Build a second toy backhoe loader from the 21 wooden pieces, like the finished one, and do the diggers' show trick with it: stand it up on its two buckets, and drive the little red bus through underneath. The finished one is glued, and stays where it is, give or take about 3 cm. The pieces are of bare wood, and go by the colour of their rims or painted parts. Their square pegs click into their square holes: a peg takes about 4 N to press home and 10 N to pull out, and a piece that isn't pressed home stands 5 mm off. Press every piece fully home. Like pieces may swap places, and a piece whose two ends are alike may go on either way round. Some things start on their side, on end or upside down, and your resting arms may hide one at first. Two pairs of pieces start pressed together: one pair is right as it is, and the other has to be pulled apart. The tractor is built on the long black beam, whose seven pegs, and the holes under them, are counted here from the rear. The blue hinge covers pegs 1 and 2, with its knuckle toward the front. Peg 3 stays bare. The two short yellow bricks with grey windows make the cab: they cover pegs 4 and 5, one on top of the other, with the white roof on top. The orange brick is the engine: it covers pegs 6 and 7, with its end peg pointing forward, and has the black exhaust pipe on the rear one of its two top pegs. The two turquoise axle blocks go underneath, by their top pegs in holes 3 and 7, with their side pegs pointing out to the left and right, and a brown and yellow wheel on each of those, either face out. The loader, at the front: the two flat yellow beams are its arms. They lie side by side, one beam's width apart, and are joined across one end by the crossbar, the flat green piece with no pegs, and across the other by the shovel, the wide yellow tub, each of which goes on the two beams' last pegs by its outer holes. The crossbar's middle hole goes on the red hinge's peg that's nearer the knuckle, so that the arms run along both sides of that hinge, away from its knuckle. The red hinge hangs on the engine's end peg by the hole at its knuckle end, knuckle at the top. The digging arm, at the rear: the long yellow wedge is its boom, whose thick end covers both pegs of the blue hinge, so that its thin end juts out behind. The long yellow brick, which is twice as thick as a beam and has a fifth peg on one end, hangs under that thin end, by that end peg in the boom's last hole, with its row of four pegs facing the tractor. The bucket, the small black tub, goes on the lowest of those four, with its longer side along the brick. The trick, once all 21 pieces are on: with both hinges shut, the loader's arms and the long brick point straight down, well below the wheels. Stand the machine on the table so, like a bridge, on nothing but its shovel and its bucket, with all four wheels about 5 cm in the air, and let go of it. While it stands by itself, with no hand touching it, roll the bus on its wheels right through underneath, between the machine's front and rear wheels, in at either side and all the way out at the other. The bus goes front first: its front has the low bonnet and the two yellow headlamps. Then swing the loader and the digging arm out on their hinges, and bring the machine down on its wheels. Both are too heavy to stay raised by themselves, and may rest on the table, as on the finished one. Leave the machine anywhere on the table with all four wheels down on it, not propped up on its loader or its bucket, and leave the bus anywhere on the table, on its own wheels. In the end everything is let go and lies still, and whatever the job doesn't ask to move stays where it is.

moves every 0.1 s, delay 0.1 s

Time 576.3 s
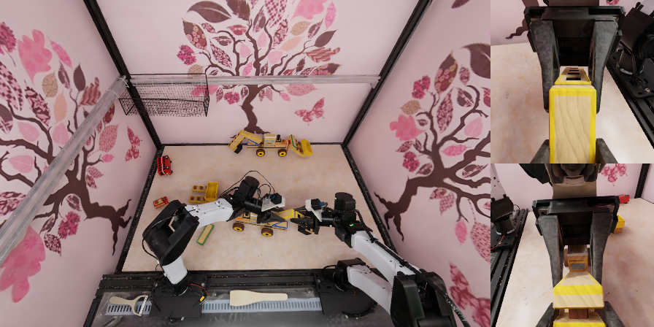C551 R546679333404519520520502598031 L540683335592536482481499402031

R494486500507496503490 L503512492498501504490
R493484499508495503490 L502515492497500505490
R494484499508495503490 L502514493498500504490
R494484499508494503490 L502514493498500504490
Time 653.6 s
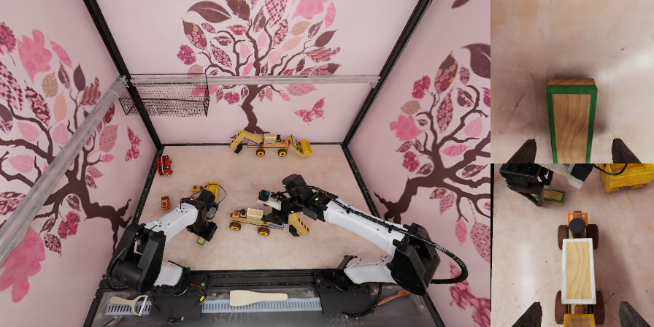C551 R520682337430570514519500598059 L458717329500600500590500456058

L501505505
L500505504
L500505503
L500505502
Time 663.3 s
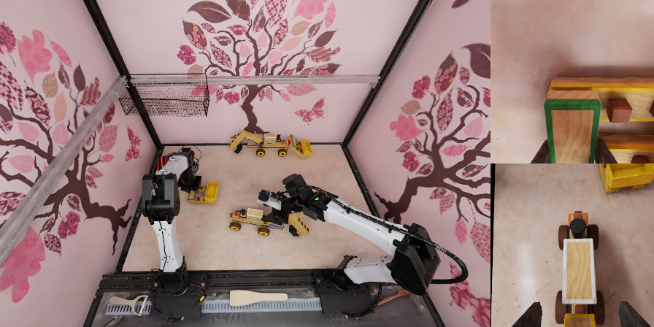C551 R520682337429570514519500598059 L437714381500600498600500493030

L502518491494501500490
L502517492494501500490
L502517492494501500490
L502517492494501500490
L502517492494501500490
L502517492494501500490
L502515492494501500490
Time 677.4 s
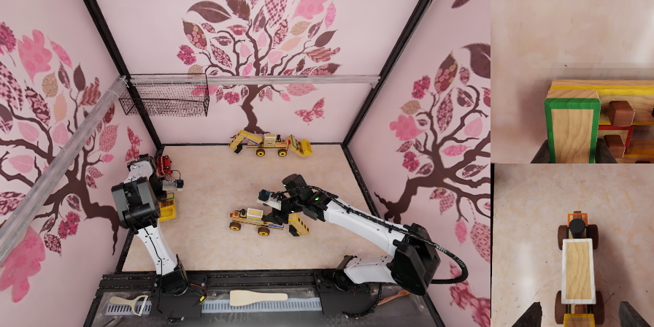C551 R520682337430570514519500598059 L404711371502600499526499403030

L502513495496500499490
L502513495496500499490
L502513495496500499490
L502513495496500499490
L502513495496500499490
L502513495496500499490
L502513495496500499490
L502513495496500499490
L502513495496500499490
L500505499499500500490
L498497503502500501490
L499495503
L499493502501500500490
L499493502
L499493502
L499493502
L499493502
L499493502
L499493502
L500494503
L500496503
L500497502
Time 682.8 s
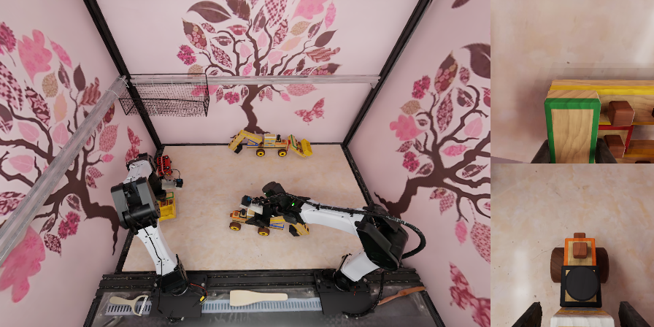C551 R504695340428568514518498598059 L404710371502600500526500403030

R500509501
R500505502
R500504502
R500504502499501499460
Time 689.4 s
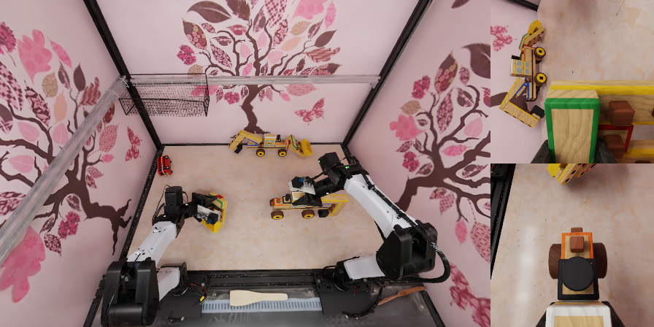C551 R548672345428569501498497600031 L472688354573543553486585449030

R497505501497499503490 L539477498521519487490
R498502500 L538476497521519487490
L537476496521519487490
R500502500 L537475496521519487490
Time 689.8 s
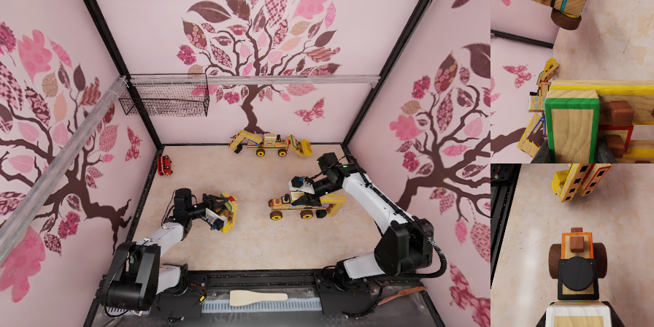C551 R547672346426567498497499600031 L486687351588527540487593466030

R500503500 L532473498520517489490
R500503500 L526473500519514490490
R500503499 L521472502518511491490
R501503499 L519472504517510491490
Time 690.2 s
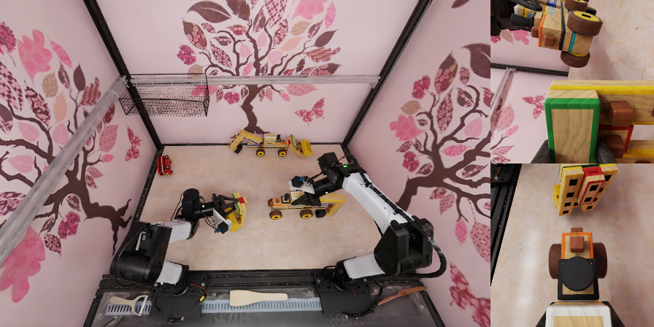C551 R547672346426567499497498600031 L495685349595515527490598480030

R501503498 L525473502518513491490
R501503498 L531473500519515490490
R501503498 L535474498519516490490
L533476498518515490490
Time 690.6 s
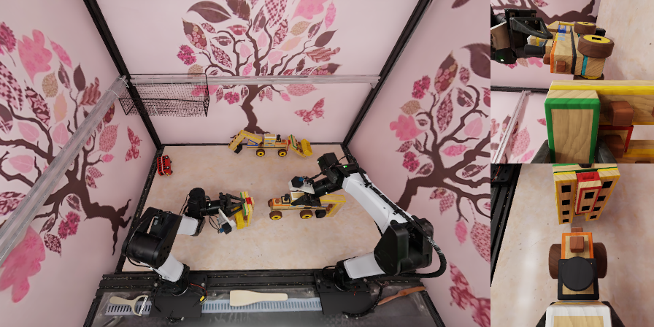C551 R547673346426567498497499600031 L504682347599507513494600493030

L524477501515510491490
L520480504511505493490
L517483506507501495490
L515487507505499496490
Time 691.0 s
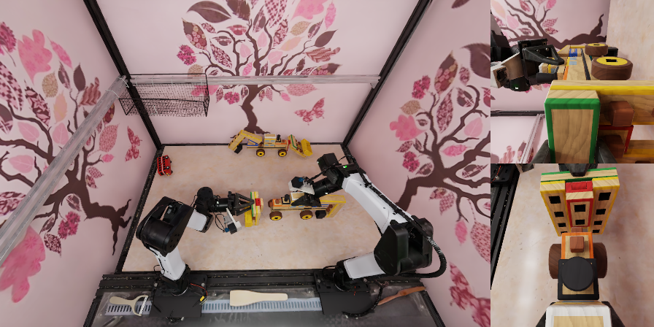C551 R547673346426567498497499600031 L512678345600500501500600504030

L509494509502497497490
L504500510499495498490
L502502510498495499490
L501503509497495500490
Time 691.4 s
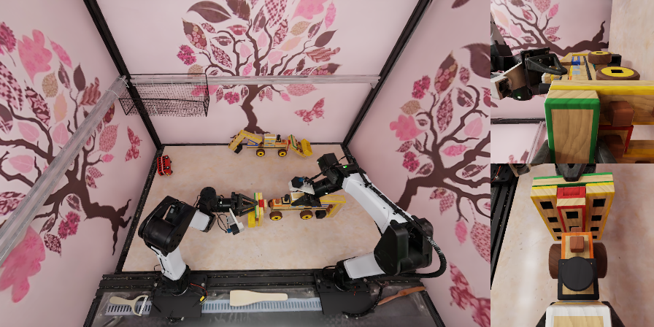C551 R547673346426567498497499600031 L514678344600500499500600504030

L500505507496495500490
L501505507497495500490
L501503507497495500490
L502502507498496499490
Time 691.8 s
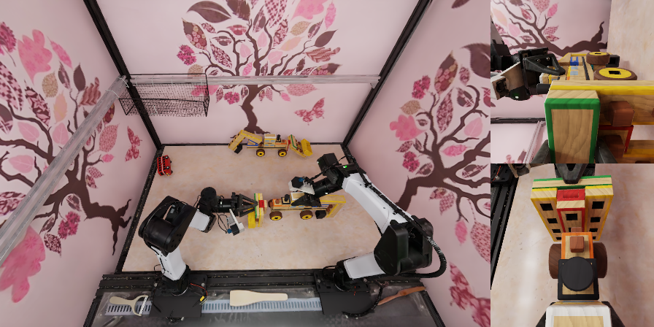C551 R547673346426567498497499600031 L514679343600501499499600502030

L502502508498495499490
L502501508499495499490
L502501508499496499490
L501501508499496499490
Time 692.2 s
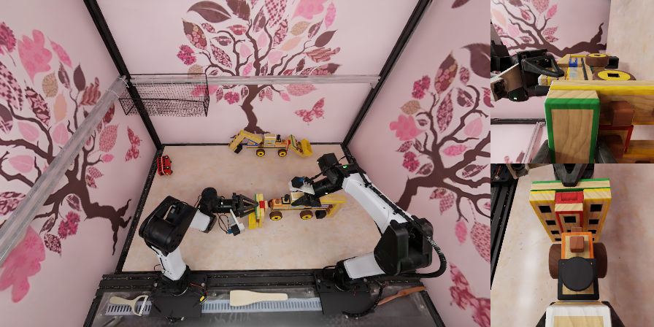C551 R547673346426567498497499600031 L515679343600501499499600502030

L501501508499495499490
L501501508499495499490
L501501508499495499490
L500500508499496499490
L500499506499497499490
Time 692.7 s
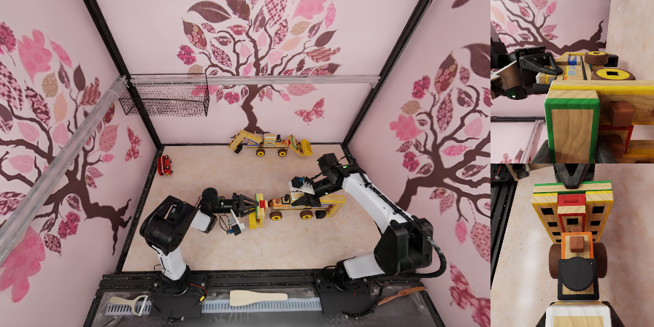C551 R547673346426567498497499600031 L515680344600501501499600501030

L500497503
L500497502
L499498501
hold
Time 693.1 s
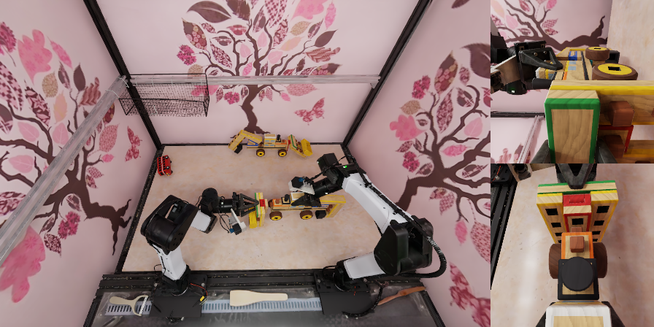C551 R547673346426567498497499600031 L515680345600500503500600500030

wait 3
L503489501505501499490
L506479504509502499490
L506485503506501500490
L504492501504501501490
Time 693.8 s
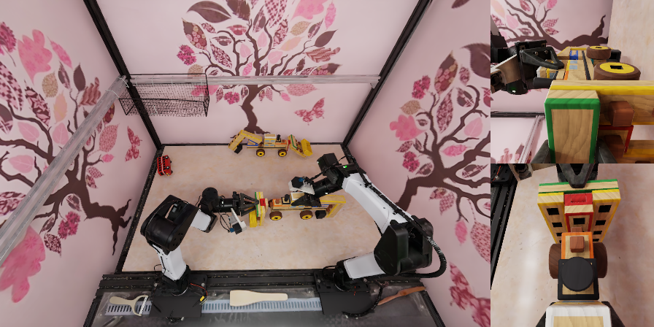C551 R547673346426567498497499600031 L515678346600500503500600503030

L502503497500501502490
L502507497498501503490
L502508496498501503490
L502507497
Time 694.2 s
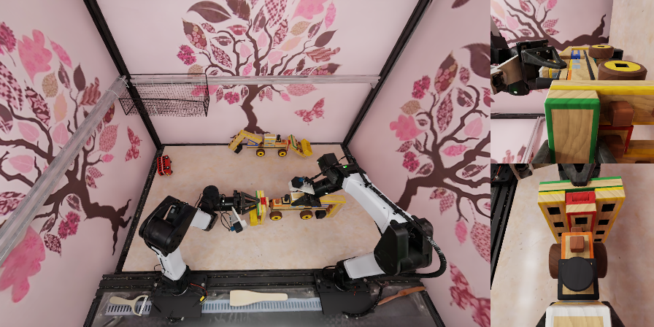C551 R547673346426567498497499600031 L516679346600502502498600501030

L503504497
L502503498
L503502498
L502502498
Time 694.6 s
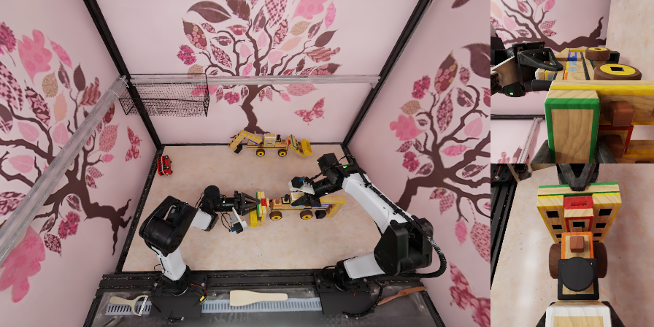C551 R547673346426567498497499600031 L516679346600502502498600500030

L502502499
L502501499
L502501499
L502501499
hold
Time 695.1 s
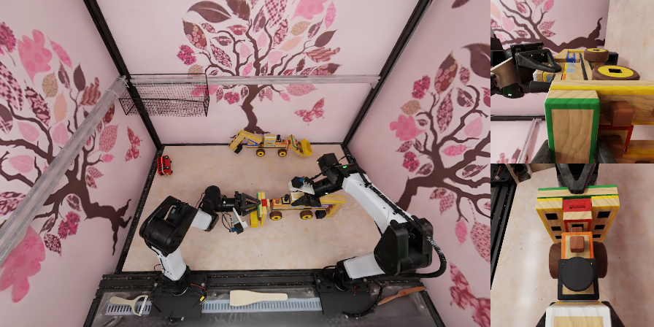C551 R547673346426567498497499600031 L517680345600503502497600500030

hold
L501498500
L501498500
L502498500
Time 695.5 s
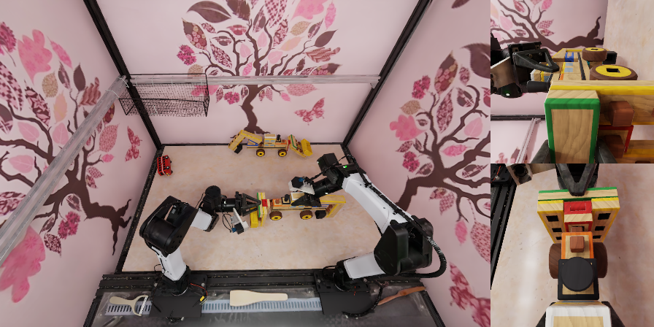C551 R547673346426567498497499600031 L517680345600504502496600500030

L502498500
L502498501
L501497501
L502498501
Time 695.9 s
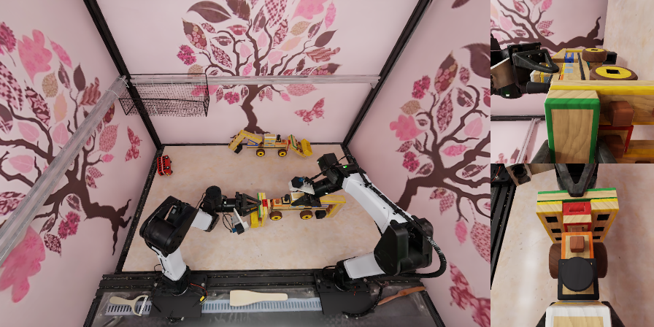C551 R547673346426567498497500600031 L517680345600504502496600500030

L502498501
L502498501
L503498501
L503498501
L504498501
L503499501
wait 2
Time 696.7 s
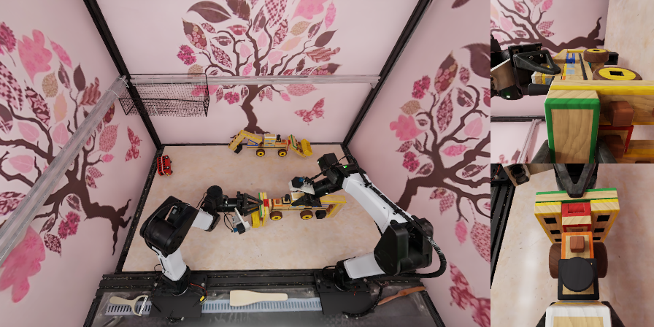C551 R547673346426567498497500600031 L519680345600504502496600501030

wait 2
R498499500 L505491504503500497490
R497499499500499501490 L510483506507501496490
R496498499500499502490 L509490502504501497490
R494497498500498503490 L506498497501501499490
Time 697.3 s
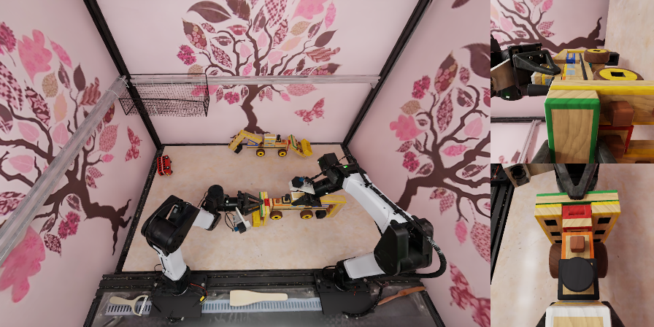C551 R548673346426567499498499600031 L520680346600503501497600501030

R492496496499498504490 L505497494
R489495496499497505490 L506496494502502498490
R487493495499496507490 L506494493502503498490
R485491495499496509490 L506493493503503498490
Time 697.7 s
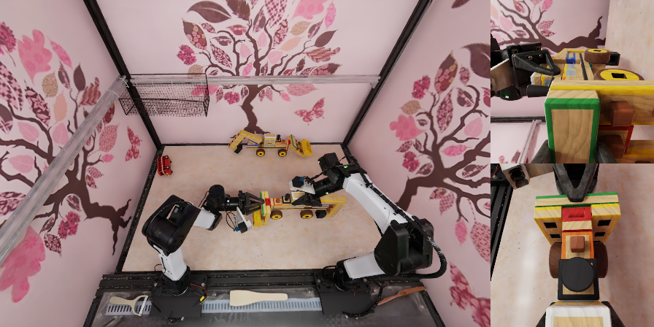C551 R548673346426567499498499600031 L520680346600503502497600501030

R485491495499496508490 L506493494503502498490
R485492495499496508490 L506493494503502498490
R485492495499496508490 L505493494503501498490
R485492495499496508490 L506493493503501498490
R485492495499496508490 L505493494503502498490
R485492495499496508490 L504493496503502498490
R485492496499496508490 L504493496503503498490
R485492496499496508490 L504493496503503498490
R486492496499496508490 L505493495503503498490
R486492496499496508490 L506493494503503498490
R486492496499496508490 L506493494503503498490
R486492496499496508490 L506493494503502498490
R490493497500497506490 L503495497502501498490
R493495498500498504490 L501496499501500499490
R496496499500499503490 L500497500
R498497500500500502490 L498498501500499499490
R498497500 L498498501
R499499500500500501490 L496499501
R500500500499500500490 L493501500
R501501500 L491501500499499500490
L493501499
L493501499
L493501499
L493501499
L493501499
L493502498
R501502500 L494502498
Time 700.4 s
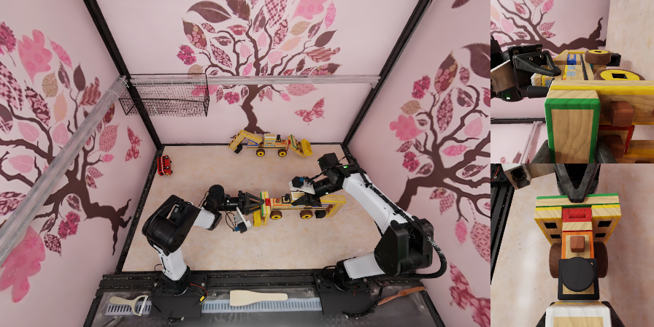C551 R547673346425567499497499600031 L520679346600503501497600502030

R501502500 L496502499
R502502500 L497503500
R503502501 L498503500
R503502501 L498503500
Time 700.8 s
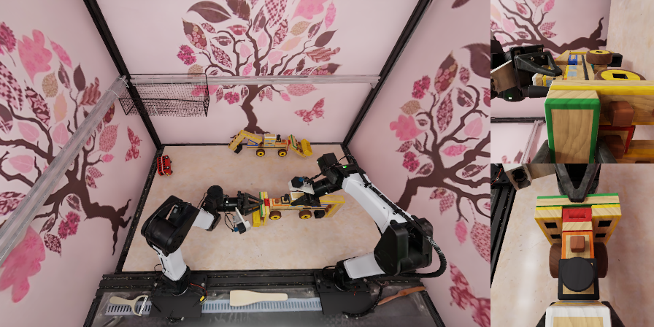C551 R546673346425566498496499600031 L519679345600502501498600502030

R503502501 L498503500
R503501501 L499503500
R503501501 L499503500
R503502501 L499503500
R503502501 L499503500
R503501501 L499503500
R503501501 L499503500
R503502501 L505499502500500500490
R503501501 L510496503501501499490
R503501501 L510496503501501499514
R503502501 L510496503501501499508
R503501501 L509496503501501499506
R497499500 L509496503
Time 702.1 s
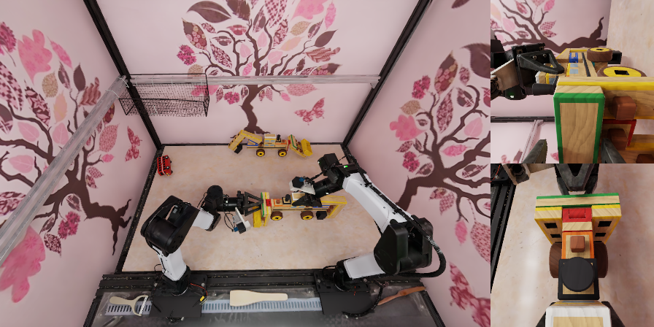C551 R548673346426567498498501600031 L519679346600503502497600501039

R496499500 L509495502
R496499499 L507495502
R496498499 L505495500
R497498499 L504495499503500499500
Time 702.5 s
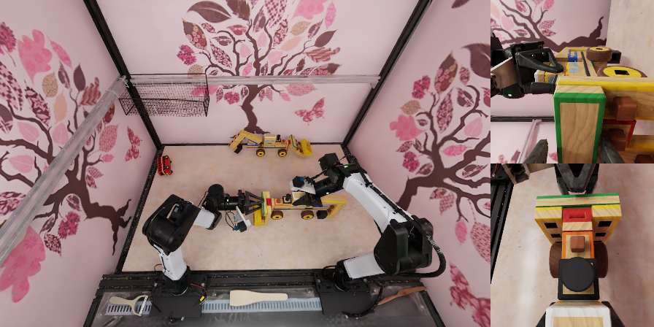C551 R549674346426568499499500600031 L520679347600503501497600500039

R497498499 L503495499503500499500
R497498499 L490494497503500499500
R497498499 L477494495503500499500
R497498499 L469494495503500499500
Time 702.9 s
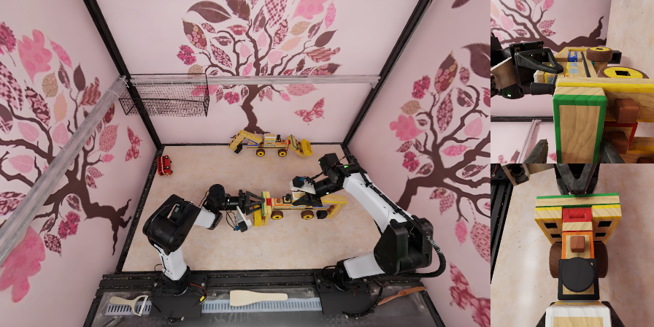C551 R548673346426568499498500600031 L520679347600503501497600500039

R498499499 L463495493503500499500
R502500500 L457497497500497500500
R504501501 L453500498496496500500
R502500502 L463507494493498501500
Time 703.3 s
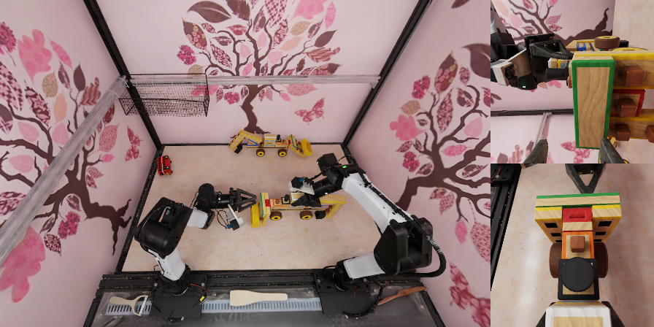C551 R547673345426568498497500600031 L509674349600499507500600507039

R493485504504502505490 L466508498487495501500
R486472507508503509490 L467507502483491500500
R485470507509503510490 L472506501483492500500
R481471511509507509490 L470507507480489499500
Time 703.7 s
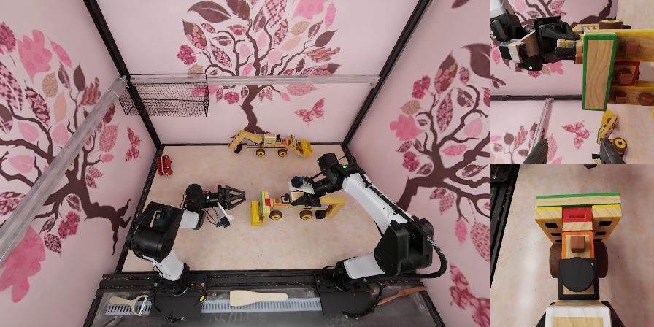C551 R547671346425567501499497600031 L499671352599498516502600503039

R477474513507511509490 L468509511477487498500
R471477519505517508490 L462511515473484497500
R470478526505523507490 L460510518472481495500
R470475533506528507490 L462509521472481494500
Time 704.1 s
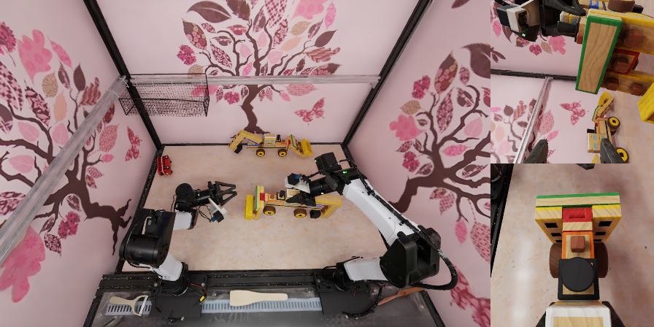C551 R539668347424564509510497599031 L490668358596497529506599491039

R471472539508531508490 L463508523472482493500
R480471537510525508490 L472510517477487495500
R479472539510527508490 L472510518477486494500
R477472541510529508490 L469509520476485493500
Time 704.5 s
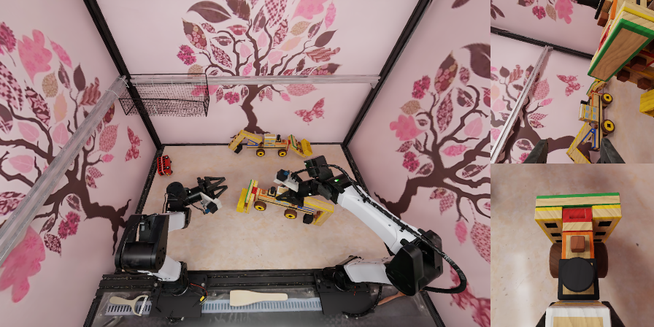C551 R533669351428565523531501595031 L481667365590497543514596476039

R476470540511528509490 L468510519477485493500
R477466538512525510490 L471512517479486494500
R482463540513524511490 L477514513480489494500
R482462540514524511490 L478515512481490495500
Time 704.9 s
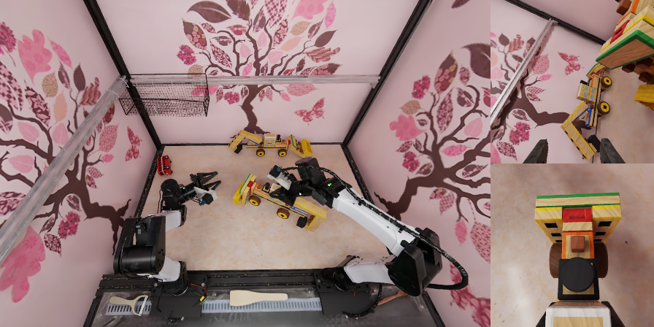C551 R527668354433567533546502589031 L474666370584499554523591466039

R481459538515523511490 L477514512482489495500
R480456538516522512490 L477515512483489494500
R480452538516522513490 L478515511483489494500
R480448540517523514490 L478515511483490494500
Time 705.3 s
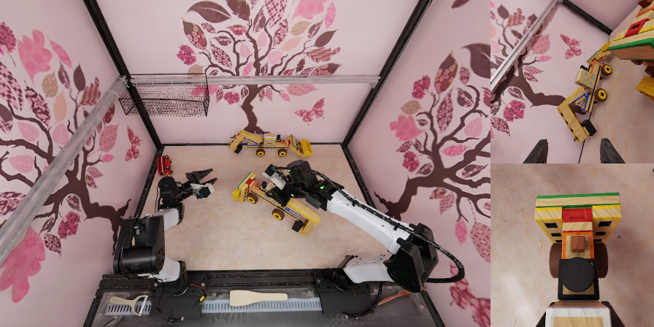C551 R524671356442570542561503579031 L468667375578502563531585458039

R479445539518523515490 L477516511483490494500
R478444538518523515490 L477516511483490494500
R478444538518523516490 L477518510483490494500
R479445537517523516490 L477518510483490494500
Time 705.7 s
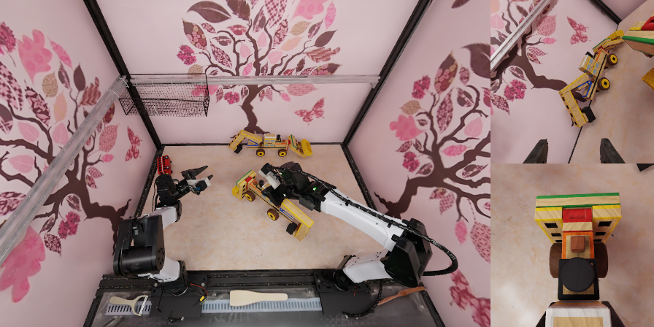C551 R520671358449570549571503570031 L463667380572505569539580454039

R477446537516528516490 L472520514480487492500
R475447536516532516490 L467522518477484490500
R474449535515536516490 L463525520475482489500
R477453532513538515490 L461529521474481488500
